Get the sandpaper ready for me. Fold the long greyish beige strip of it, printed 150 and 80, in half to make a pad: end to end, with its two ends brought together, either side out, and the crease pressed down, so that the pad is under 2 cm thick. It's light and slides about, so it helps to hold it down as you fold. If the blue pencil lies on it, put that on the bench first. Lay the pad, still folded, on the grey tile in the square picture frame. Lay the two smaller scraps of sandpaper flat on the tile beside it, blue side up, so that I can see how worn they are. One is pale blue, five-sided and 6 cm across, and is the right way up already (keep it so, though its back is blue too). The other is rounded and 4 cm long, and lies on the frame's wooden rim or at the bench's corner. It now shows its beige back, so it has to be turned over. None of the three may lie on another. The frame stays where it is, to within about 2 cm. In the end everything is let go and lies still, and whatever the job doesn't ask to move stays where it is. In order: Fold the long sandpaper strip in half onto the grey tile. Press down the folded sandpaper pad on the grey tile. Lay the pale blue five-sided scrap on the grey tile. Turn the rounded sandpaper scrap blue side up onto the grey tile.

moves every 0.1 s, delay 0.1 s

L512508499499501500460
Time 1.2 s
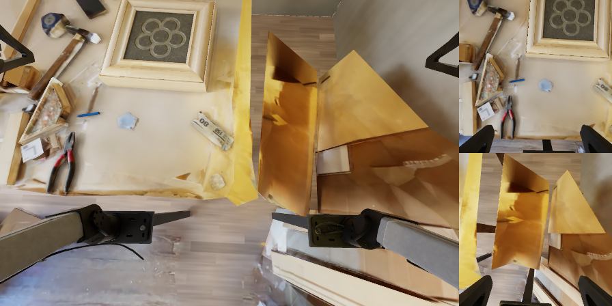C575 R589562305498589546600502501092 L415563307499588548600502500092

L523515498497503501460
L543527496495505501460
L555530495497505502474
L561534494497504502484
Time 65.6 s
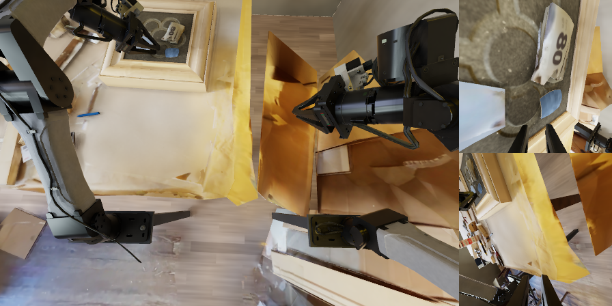C575 R538596301442576530565565461015 L446623361563577509577437499019

L483424477534497529500
L484426475538496533500
L486432477539495536500
L489443482535495533500
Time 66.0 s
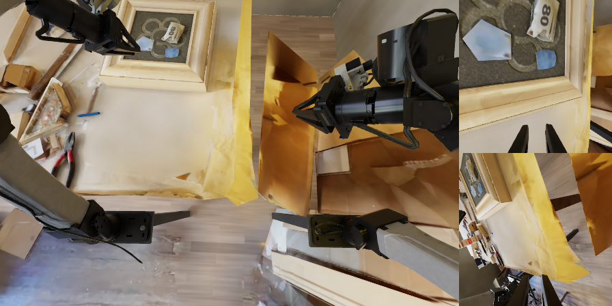C575 R538596301442576530565565461015 L441606349542586528591460488019

L487451486532494530500
L486459495527493524500
L487465498524494520500
L491471505519495513500
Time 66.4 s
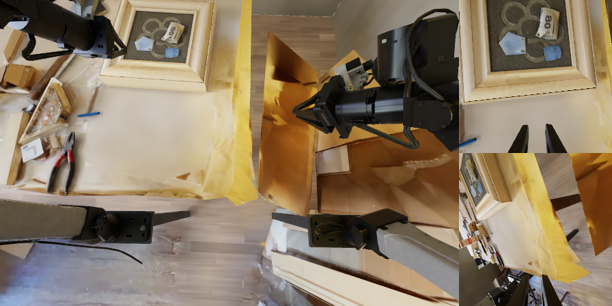C575 R538596301442576530565565461015 L438596340517587547598489484019

L495476508516497508500
L498478510513498504500
L501480509512499502500
L502480508512500501500
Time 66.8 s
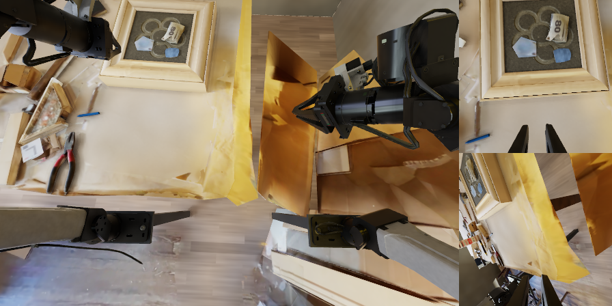C575 R538596301442576530565565461015 L436595339509586551599498486019

L503479508512500501500
L503480507511500500500
L503484507509500500500
L501491506505500500500
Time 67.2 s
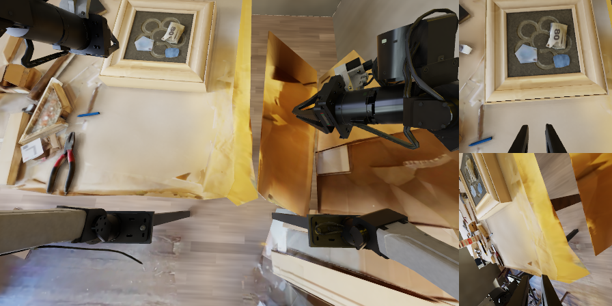C575 R538596301442576530565565461015 L437590341508581558599501486019

L501499504
L500502501
L501502501
L500503500
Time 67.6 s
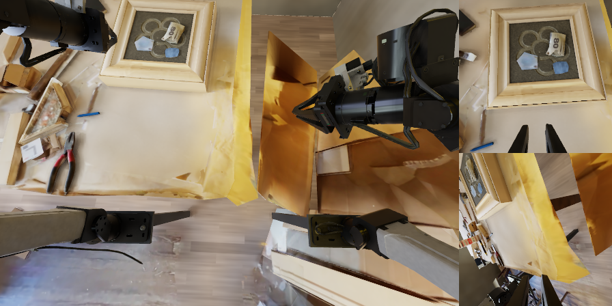C575 R538596301442576530565565461015 L437589342508579560599501486019

L500503500
L500503500
L500503500
L500503500
L500503500
L500503500
L500502500
L500502500
L500502500
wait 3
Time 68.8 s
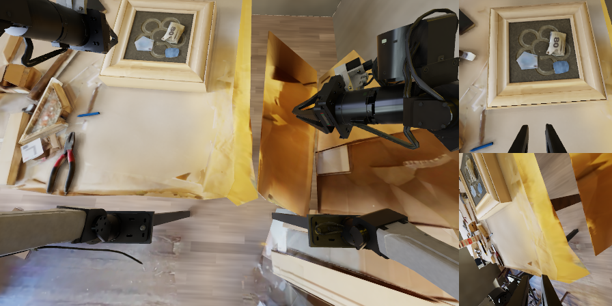C575 R538596301442576530565565461015 L437590342508580560599501486019

hold
hold
hold
hold
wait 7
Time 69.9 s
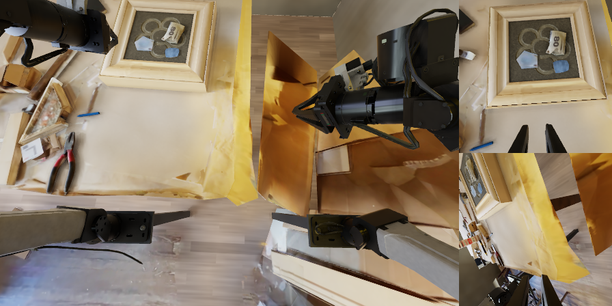C575 R538596301442576530565565461015 L437590341508580559599501486019

done
